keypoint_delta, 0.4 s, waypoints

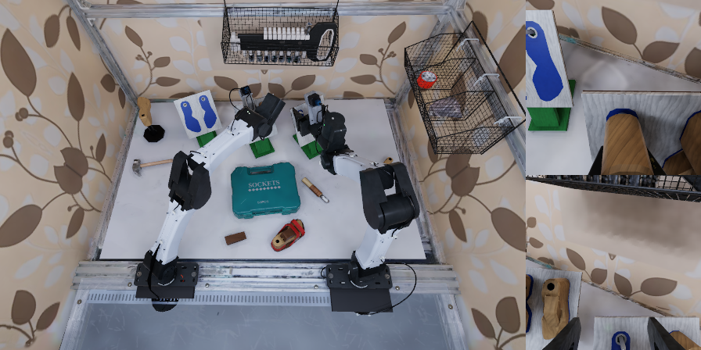R 117 717 634, -41 9 91, 90 -9 42, 57. L -74 772 647, -32 59 74, 92 0 40, 29. Camera 947, -2 88 47, 100 2 0

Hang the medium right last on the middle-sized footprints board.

R500500500496500498504500502 L502502501473500489525500511
